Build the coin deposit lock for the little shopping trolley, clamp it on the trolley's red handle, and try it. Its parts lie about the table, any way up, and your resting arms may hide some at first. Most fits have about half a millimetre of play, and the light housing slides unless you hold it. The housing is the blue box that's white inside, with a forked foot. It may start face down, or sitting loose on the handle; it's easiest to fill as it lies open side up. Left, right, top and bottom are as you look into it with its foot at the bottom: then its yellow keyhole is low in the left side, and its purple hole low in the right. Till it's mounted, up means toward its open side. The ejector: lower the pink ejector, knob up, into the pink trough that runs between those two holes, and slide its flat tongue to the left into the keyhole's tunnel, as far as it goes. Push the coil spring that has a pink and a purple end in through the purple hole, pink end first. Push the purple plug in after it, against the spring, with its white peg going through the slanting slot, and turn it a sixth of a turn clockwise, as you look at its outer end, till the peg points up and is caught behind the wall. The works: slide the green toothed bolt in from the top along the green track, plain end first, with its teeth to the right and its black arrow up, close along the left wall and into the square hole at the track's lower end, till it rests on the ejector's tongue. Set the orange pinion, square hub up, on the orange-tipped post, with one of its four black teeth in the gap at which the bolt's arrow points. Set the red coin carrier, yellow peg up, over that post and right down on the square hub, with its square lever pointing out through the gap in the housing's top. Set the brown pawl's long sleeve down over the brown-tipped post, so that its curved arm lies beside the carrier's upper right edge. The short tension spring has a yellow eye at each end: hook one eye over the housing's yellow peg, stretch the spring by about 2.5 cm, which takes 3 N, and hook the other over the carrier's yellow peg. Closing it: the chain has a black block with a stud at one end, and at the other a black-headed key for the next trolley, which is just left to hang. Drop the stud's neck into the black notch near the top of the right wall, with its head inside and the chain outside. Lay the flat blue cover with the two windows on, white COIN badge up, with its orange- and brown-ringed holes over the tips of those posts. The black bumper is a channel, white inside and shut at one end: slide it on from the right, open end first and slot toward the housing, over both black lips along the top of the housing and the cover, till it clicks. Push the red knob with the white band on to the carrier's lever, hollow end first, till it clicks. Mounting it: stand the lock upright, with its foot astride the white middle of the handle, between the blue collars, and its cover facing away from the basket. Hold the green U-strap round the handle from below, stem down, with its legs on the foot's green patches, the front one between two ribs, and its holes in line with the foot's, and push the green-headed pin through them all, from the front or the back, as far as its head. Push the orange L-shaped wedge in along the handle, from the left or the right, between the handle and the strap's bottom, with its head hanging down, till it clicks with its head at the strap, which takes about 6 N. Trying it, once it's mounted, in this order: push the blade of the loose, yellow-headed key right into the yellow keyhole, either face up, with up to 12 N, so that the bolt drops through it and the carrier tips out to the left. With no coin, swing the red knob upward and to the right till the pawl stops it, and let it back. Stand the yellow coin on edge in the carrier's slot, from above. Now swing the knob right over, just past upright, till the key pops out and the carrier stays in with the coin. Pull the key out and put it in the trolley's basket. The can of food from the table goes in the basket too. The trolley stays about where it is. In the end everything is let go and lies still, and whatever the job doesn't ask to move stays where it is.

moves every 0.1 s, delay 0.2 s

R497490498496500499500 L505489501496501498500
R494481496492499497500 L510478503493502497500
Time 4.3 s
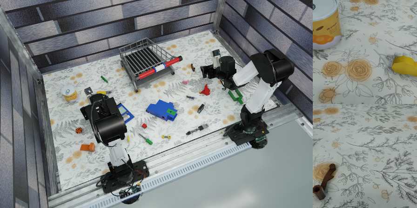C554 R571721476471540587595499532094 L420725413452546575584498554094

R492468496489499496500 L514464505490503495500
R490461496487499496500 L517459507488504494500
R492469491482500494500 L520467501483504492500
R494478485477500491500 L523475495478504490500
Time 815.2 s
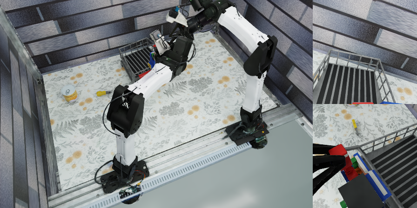C554 R513659451422562497500505600047 L498663444454525585581474552016

L498494501
L499489501504499498500
L499488501504499498500
L499489501504499498500
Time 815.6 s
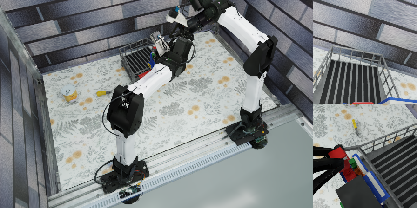C554 R513659451422562497500505600047 L498665443454527585582476552016

L499489501504499498500
L499489501504499498500
L500489501504499498500
L500489501504499498500
L499490500503499499500
L499491500503499499500
L500494500
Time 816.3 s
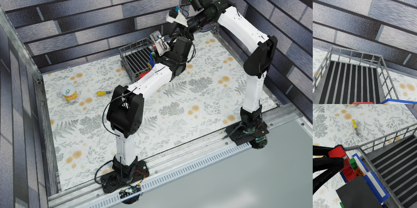C554 R513659451422562497500505600047 L498664443454526585582475552016

L500497500
hold
hold
hold
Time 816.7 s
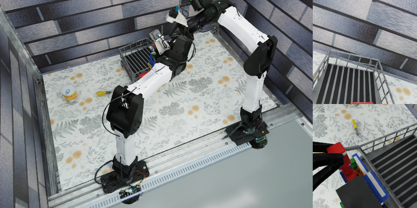C554 R513659451422562497500505600047 L498662444454525585581473551016

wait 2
L499502498
L498503497
L498503497
L498505497
L499507498
L500509499
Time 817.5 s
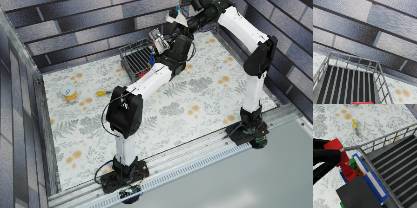C554 R513659451422562497500505600047 L498660443454524586581472551016

L500510500
L500510500
L500509500
L500507500
L500504500
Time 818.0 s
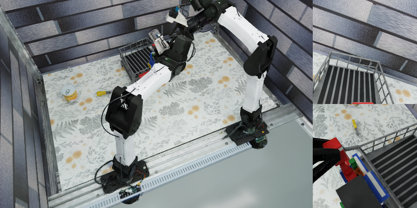C554 R513659451422562497500505600047 L497661443454524585581473552016

L500503500
L501502500
hold
hold
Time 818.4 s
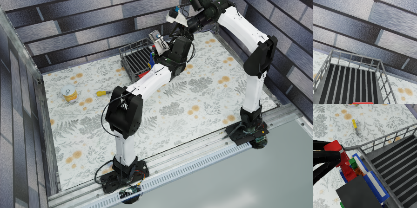C554 R513659451422562497500505600047 L497662443454525585581474552016

L500502501
L501503501
L502504502
L502504502
L502505502
L502506502
L502506502
L502504503
L502503503
L502503503
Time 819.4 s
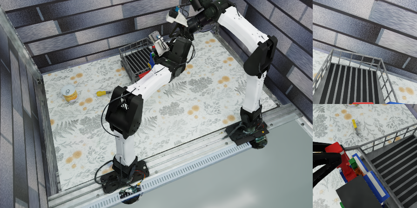C554 R513659451422562497500505600047 L497663443454525585581474552016

L502503502
L502503502
L502504502
L502503502
L501502501
